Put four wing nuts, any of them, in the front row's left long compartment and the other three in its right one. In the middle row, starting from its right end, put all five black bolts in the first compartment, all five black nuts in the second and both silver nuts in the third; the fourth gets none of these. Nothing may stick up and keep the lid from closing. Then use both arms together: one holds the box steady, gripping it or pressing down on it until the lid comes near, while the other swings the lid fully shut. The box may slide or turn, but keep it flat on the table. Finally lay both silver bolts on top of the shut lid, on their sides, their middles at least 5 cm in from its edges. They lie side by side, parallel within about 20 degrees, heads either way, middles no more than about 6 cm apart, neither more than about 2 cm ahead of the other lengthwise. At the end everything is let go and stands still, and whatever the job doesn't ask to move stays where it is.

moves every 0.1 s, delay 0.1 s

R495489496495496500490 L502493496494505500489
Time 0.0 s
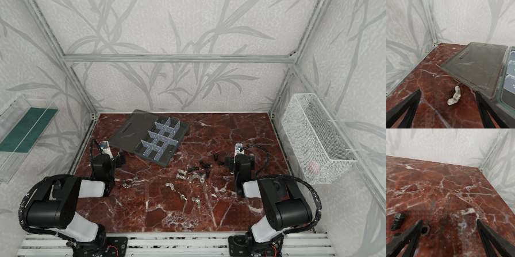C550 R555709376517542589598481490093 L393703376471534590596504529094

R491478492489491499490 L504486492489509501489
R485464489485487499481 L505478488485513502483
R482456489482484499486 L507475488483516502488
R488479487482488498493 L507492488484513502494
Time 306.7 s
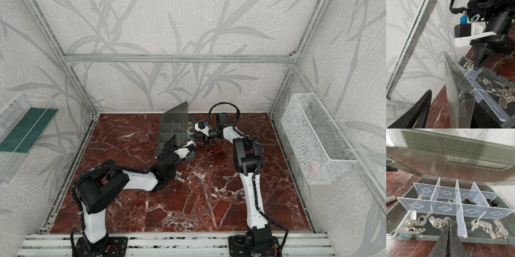C550 R494710405403524502499486599000 L477683385516510598560578482056

R500558487486504487500 L465479496492493471500
R500558487486504487500 L465481496493493471500
R500558487486504487500 L464483495493493471500
R500558487486504487500 L464485495494493471500
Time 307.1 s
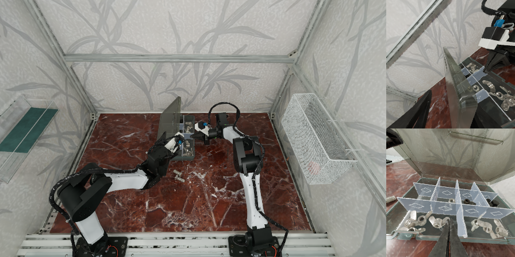C550 R494710405403524502499486599000 L467678385513512598579558483056

R500558487486504487500 L462487494494492471500
R500558487486504487500 L462488494494492471500
R500558487486504487500 L461491493495492471500
R499558487486503487500 L461493493495492471500
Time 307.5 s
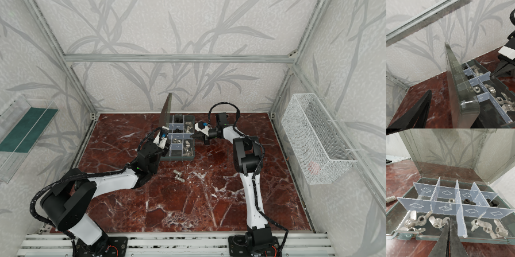C550 R494710405403524502499486599000 L456674385508514599593534487056

R500558487486504487500 L461497493496492471500
R500558487486504487500 L462500493496493472500
R500558487486504487500 L462503493496493472500
R500558487486504487500 L463505493496493472500
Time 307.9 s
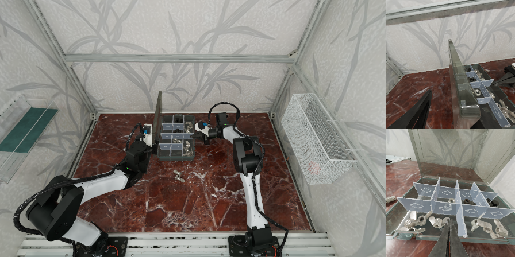C550 R494710405403524502499486599000 L444674385504516599600507494056

R500558487486504487500 L464508493497492471500
R500558487486504487500 L465511492497492471500
R500558487486504487500 L466513492497492471500
R500558487486504487500 L468515492498492471500
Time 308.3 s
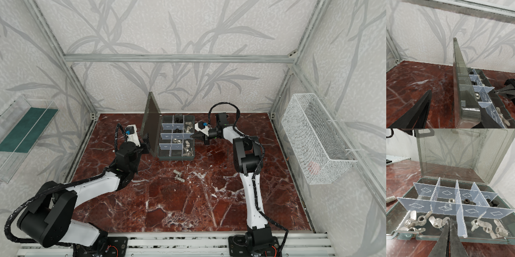C550 R494710405403524502499486599000 L433677384500518598598480504056

R500558487486504487500 L470517493499492471500
R499558486486503487500 L474517493500493473500
R500558487486504487500 L481513494500495479500
R500558487486504487500 L486512494500496482500
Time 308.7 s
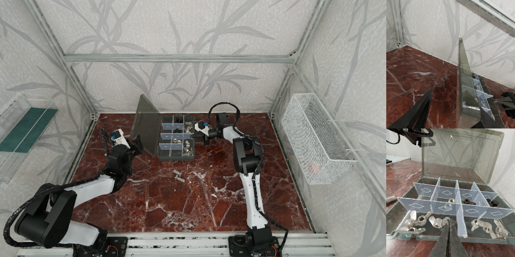C550 R494710405403524502499486599000 L424683383496520598589457512056

R499558487486503487500 L489512495500496484500
R500558487486504487500 L488514495500496486500
R500558487486504487500 L488514496499496488500
R500558487486504487500 L492512496499497491500
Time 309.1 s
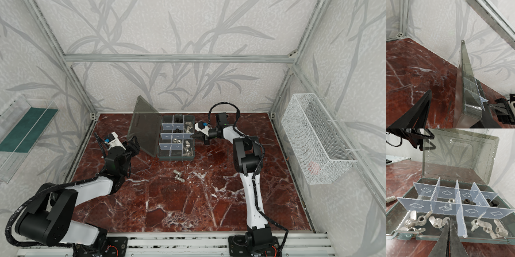C550 R494710405403524502499486599000 L421685383495520598582445515056

R500558487486504487500 L494511496499498492500
R500558487486504487500 L494511495499498493500
R500558487486504487500 L492513495499497493500
R500558487486504487500 L491514495499497492500
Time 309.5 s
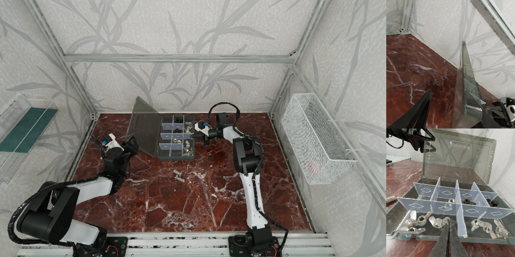C550 R494710405403524502499486599000 L419687383495520598577439516056

R500558487486504487500 L493513495499497493500
R499558487486503487500 L495511495498498495500
R499558487486503487500 L497508495498499497500
R500558487486504487500 L498507495
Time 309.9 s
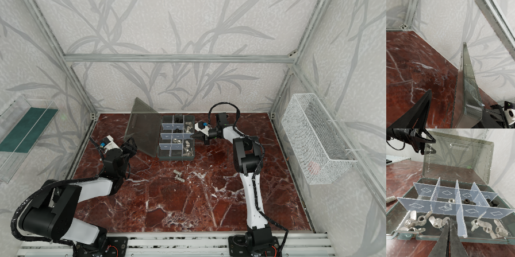C550 R494710405403524502499486599000 L418688383494520598574435517056

R500558487486504487500 L498507495
R500558487486504487500 L497507495
R500558487486504487500 L497507495
R499558487486503487500 L497507495
R500558487486504487500 L497507495
R500558487486504487500 L497507495
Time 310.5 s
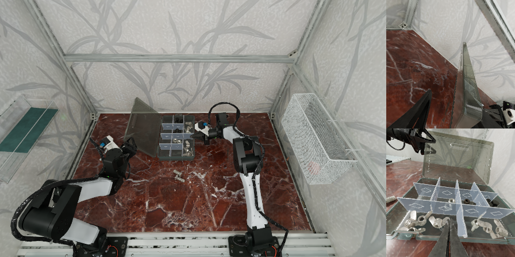C550 R494710405403524502499486599000 L418688383495520598573434517056

R500557487486504487500 L498507495
R500557487486504487500 L499504496
R499558487486503487500 L499501498
R500558487486504487500
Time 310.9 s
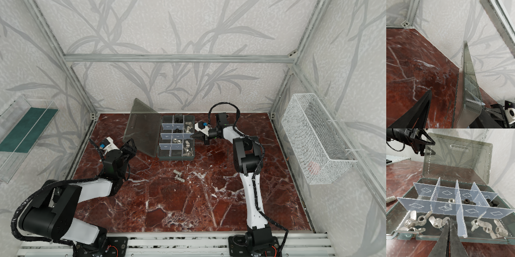C550 R494710405403524502499486599000 L418690382494521598573434519056

R500558487486504487500
R500558487486504487500 L505495501500500501500
R500558487486504487500 L511490503500500502500
R500558487486504487500 L518483506500500504500
R500558487486504487500 L523476509501500504500
R500558487486503487500 L527470509501501509500
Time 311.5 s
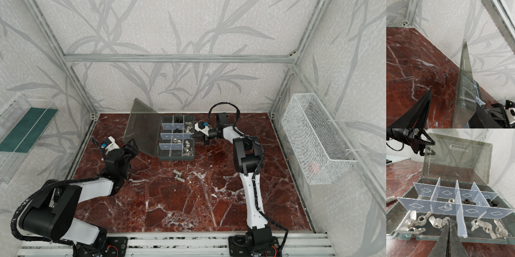C550 R494710405403524502499486599000 L422688383495522597574435519055

R500558487486504487500 L527470507500501514500
R500558487486504487500 L531473504498501521508
R500558487486504487500 L533474502497501525508
R500558487486504487500 L540474502497503527509
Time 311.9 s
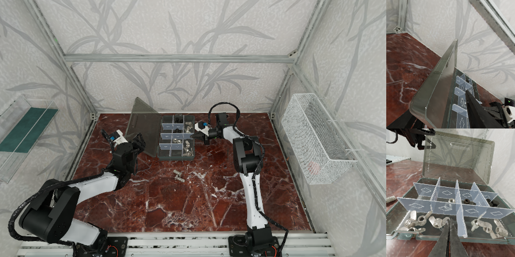C550 R494710405403524502499486599000 L431681385493522597582446518062

R500558487486504487500 L543476502497504527505
R500558487486504487500 L544481502497504526507
R500558487486504487500 L544486502496503525500
R500558487486504487500 L544489501496502522500
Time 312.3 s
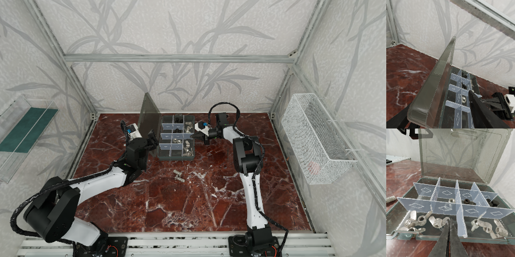C550 R494710405403524502499486599000 L445675385493523597593467514071

R500558487486504487500 L546491501496502520500
R500558487486504487500 L546496500496502518500
R500558487486504487500 L545499499495501516500
R500558487486504487500 L544504498495501515500
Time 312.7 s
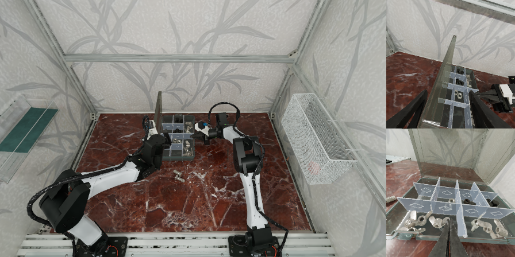C550 R494710405403524502499486599000 L459674386493526596598483512071

R500558487486504487500 L544507498494501514500
R500558487486504487500 L543512497494501512505
R500558487486504487500 L542517496493500511505
R500558487486504487500 L539521496492500510500
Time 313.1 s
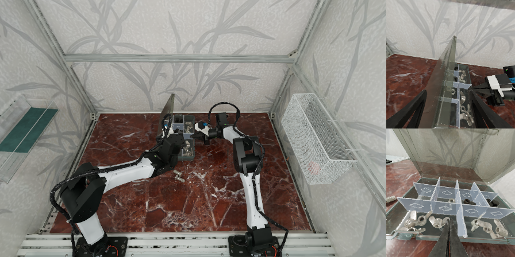C550 R494710405403524502499486599000 L474676387493530595599493510075

R499558486486503487500 L534523495492500508500
R499558487486503487500 L525519495494500506500
R500558487486504487500 L519518494494499505500
R500558487486504487500 L516516495495499505500
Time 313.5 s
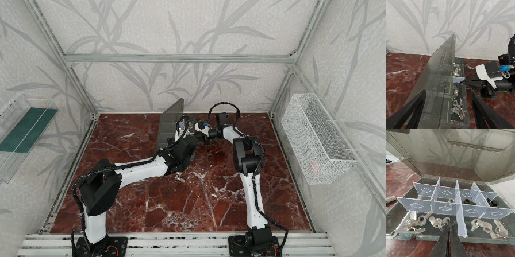C550 R494710405403524502499486599000 L483682387493535593600498508075

R500558487486504487500 L515516495495499504500
R499558487486503487500 L513515494495499504500
R500558487486504487500 L509511494496499504500
R500557487486504487500 L508510494496499504500
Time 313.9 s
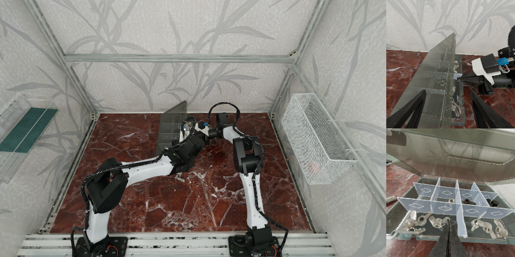C550 R494710405403524502499486599000 L487685387492538592600499509075

R500558487486504487500 L508510494497499504500
R499558487486503487500 L509511495497500504500
R500558487486504487500 L509512494497500504500
R500558487486504487500 L509512495496500504500
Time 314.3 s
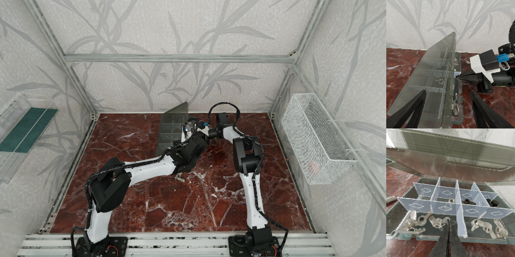C550 R494710405403524502499486599000 L488687387492540591600500509075

R500558487486504487500 L508509495497500503500
R500558487486504487500 L506507495497500503500
R500558487486504487500 L505506494498500503500
R500558487486504487500 L505505495498500504500
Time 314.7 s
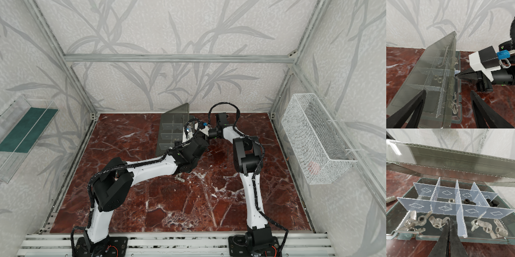C550 R494710405403524502499486599000 L489688387492541591600500509075

R500558487486504487500 L505505495498500504500
R500558487486504487500 L505505495498500504500
R500558487486504487500 L504505495498500503500
R500558487486504487500 L504505495499500503500
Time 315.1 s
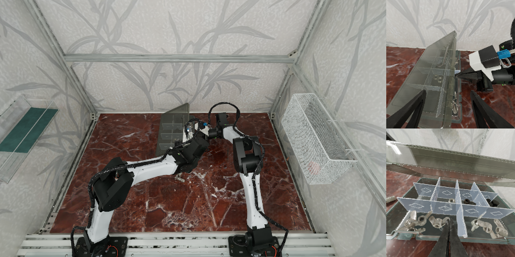C550 R494710405403524502499486599000 L489688387491541591600500509075

R500558487486504487500 L504505495499500503500
R500558487486503487500 L504505495499500503500
R500558487486504487500 L504505495499500503500
R499557487486504487500 L504505495499500503500
R500558487486504487500 L504505495499500503500
R500558487486503487500 L504504495499500503500
R500558487486503487500 L501502497499500503500
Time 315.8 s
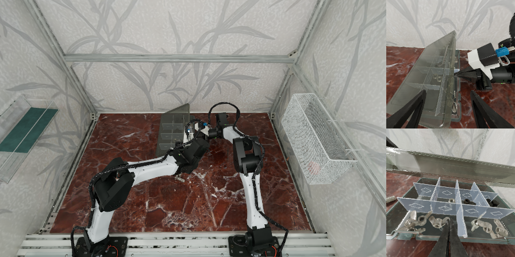C550 R494710405403524502499486599000 L491689385492542590600501508075

R500558487486504487500
R500557487486504487500 L498498501
R500558487486504487500 L498498501
R500558487486503488500 L498498501
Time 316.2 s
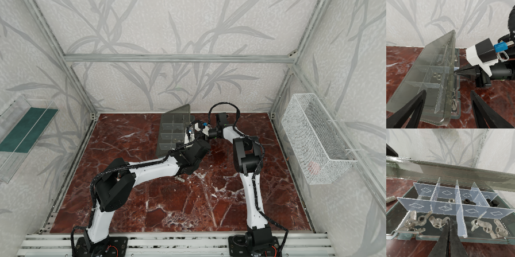C550 R494710405403524502499486599000 L491690385492542590600502508075

R500558487486503488500 L498498501
R500557487486504487500 L498498501
R499557487486504487500 L498498501
R500558487486504487500 L498498501
R500558487486504487500 L498498501
R500557487486503488500 L498498501
R500558487486504487500 L498499501
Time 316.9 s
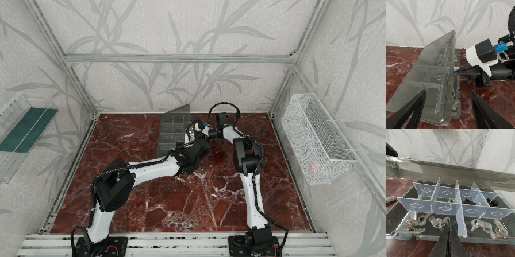C550 R494710405403524502499486599000 L491689385491542590600503508075

R499558487486504487500
R500558487486503487500
R500558487486503487500
R500543488486504488500
R500529490486504488500
R500516491486503488500
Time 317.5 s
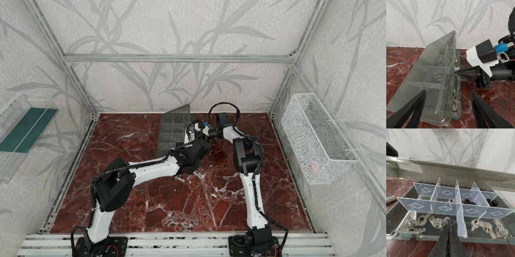C550 R494710405403525502499486599000 L491689385491542590600503509075

R500503493486503488500
R503491494489503489500
R506479495492502493500
R518473496496501496500
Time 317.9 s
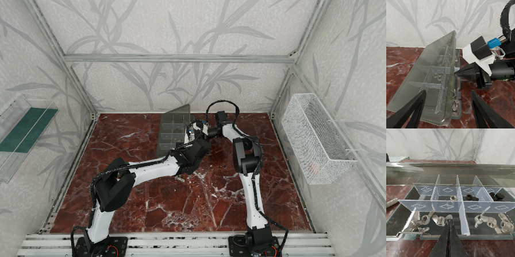C550 R495710404406535502501499600000 L491689385491542590600503509075

R530466498
R526468499
R536469501503500500500 L503505500499500500500
R539472498 L507509499498500500500
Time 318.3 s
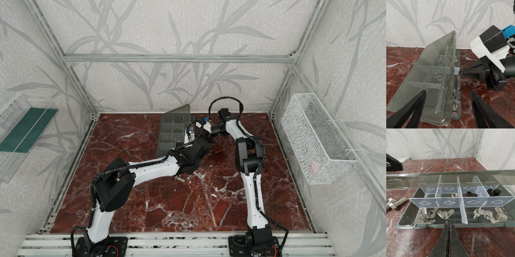C550 R502705404407537502502501600000 L491689385491542590600503509075

R536474497503498501500 L507511499
R532484486499502498514 L509515498496500500500
R526495474494506496507 L511519497495500499500
R525495463492510492507 L512521497495501499500
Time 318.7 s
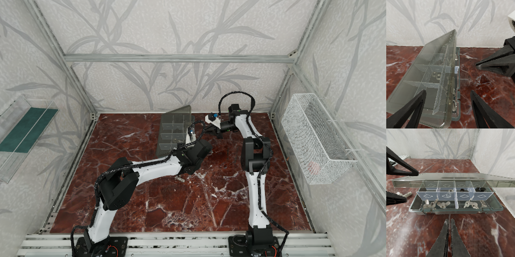C550 R513703401408540503504504600010 L492693386490544589599504510075

R527477469498513489500 L511524495494501499500
R524467484505512490500 L509520495495501498500
R527471487505513490506 L510519495495502498500
R529482482501514489506 L511520495494502497500
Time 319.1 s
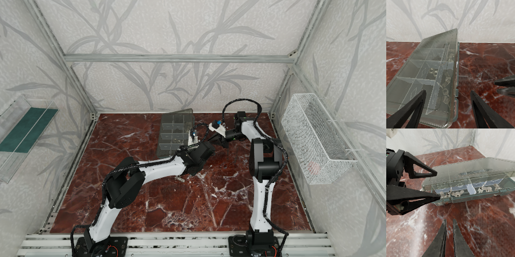C550 R519698390414549510515506599012 L494698386488547588599505511075

R526491481498513490500 L511518495495502497500
R528488480498514489506 L511520495494502497500
R529485479498515488506 L510522494494502498500
R526486480498513490500 L509519494495502498500
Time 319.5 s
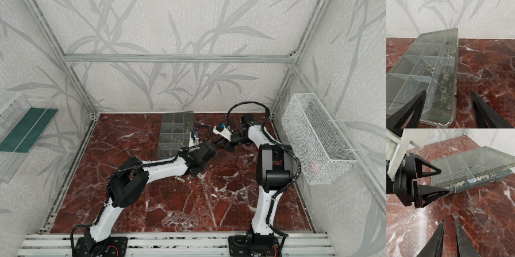C550 R527698381422560517528511595021 L495703386488549586599505511075

R527486479498514489507 L508519494496503498500
R529488475497515488507 L507519494496503498500
R526492476497513489500 L506517495497502497500
R528489475497514489506 L506520495497502498500
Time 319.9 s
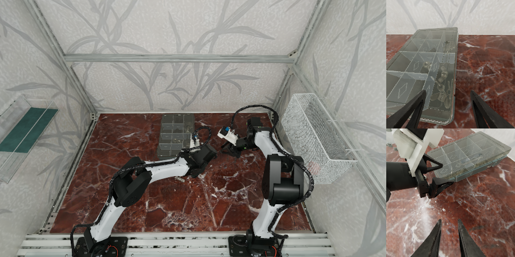C550 R534695373432569524541510591027 L496706386489551585599505510075

R530490472496515488506 L505523495498502498500
R526493473495513490500 L505521495498502498500
R527492471494514489500 L504523494497502498500
R529493469494515488500 L503526493496503499500
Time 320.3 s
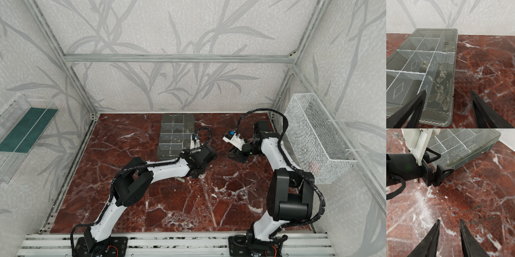C550 R541692365443577529553507585032 L496707386489549586599503511075

R526496471494513489500 L503527492495503500500
R528494469494514489500 L502527492495503500500
R529494467494515488500 L502528491494503501500
R526496470494514489500 L502528491494504501500
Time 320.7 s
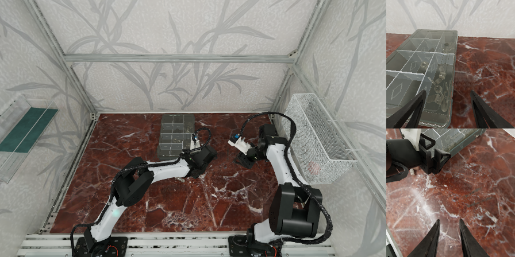C550 R548691357456584531564505577032 L497707387489548587599502512075

R526495468494514489500 L502515491493504501500
R528495468493514489500 L502503491493504501500
R527498469493513490500 L502488491493504501500
R523497472494512491500 L502474491493504501500
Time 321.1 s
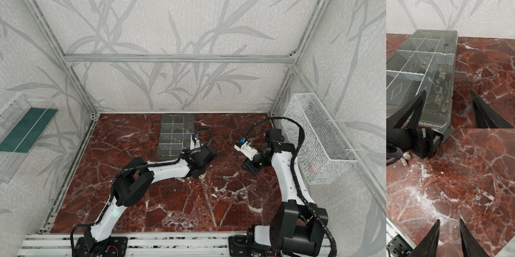C550 R556689348469590532574501568032 L497707387489549586599503511075

R514499481496508494500 L502474492495503500500
R509500488497505496500 L502468493497502498500
R505501493498503498500 L502464494499502496500
R504500495 L498467483497504496500
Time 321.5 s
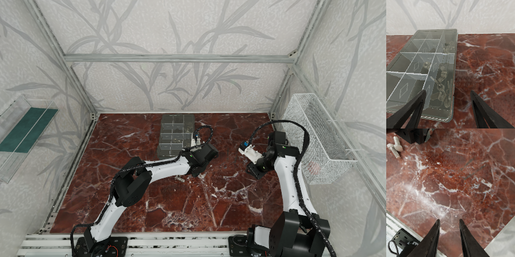C550 R558689344475592530577500564032 L496704386488552584599507510075

R503500497 L494469472495505496500
R503500497 L488479461489509497500
R503499497 L484492455484512498500
R503499498 L487500462485511498500
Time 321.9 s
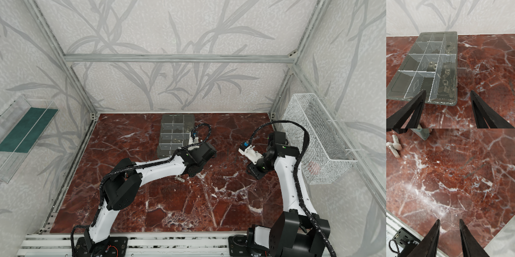C550 R559689344476592529577500564032 L493697378493558581600507504075

R503499498 L487507462483513499500
R503499498 L487510459481515499500
R503499498 L483512454478518501496
R503499498 L482510453477519500500
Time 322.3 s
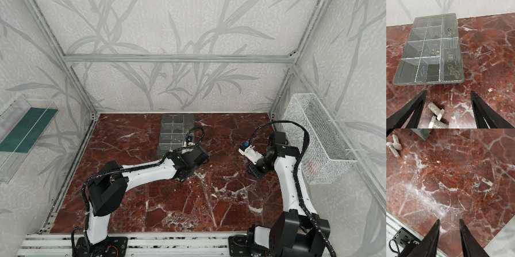C550 R559689344476592529577500564032 L488701367500571571599508492075

R502499498 L483511453476519500500
R501499498 L482514455476518501500
L485513465481514501500
L487514468484513500500
